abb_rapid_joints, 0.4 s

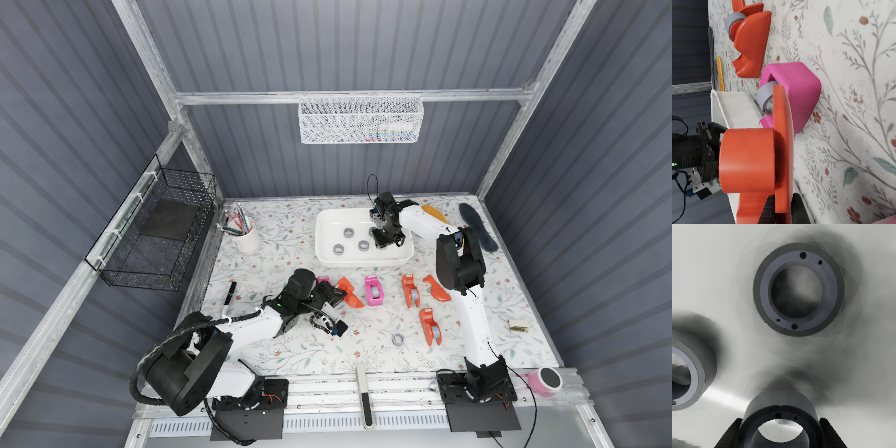R joints 22 137 114 -54 -1 -1, 476 -112 30, 19 10 -98, 38 -92 -2, 42. L joints -35 77 25 19 23 104, 244 50 93, 38 -76 -53, -26 46 -85, 9. Camera -121 66 886, 63 0 -77, -2 -100 -1
T_ROB_R: MoveAbsJ [21.8,136.7,113.6,-54.0,-0.7,-0.8], vmax, fine, tool0;
T_ROB_R: g_MoveTo 42.2;
T_ROB_L: MoveAbsJ [-35.4,76.9,25.2,18.5,23.2,103.8], vmax, fine, tool0;
T_ROB_L: g_MoveTo 9.3;

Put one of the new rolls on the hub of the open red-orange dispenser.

T_ROB_R: MoveAbsJ [25.0,126.6,114.2,-68.6,-9.6,-3.4], vmax, fine, tool0;
T_ROB_R: g_MoveTo 0.0;
T_ROB_L: g_MoveTo 0.0;
